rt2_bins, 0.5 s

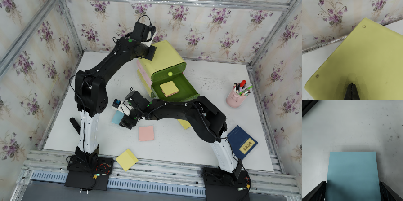R 240 191 43, 12 64 -75, 98 -22 -2, 76. L 526 88 240, 68 -27 -68, -37 -93 -1, 0. Camera -196 28 875, 56 3 -83, 9 -100 2

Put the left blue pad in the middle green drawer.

0 128 128 127 129 128 128 164 128 128 128 128 128 128 253
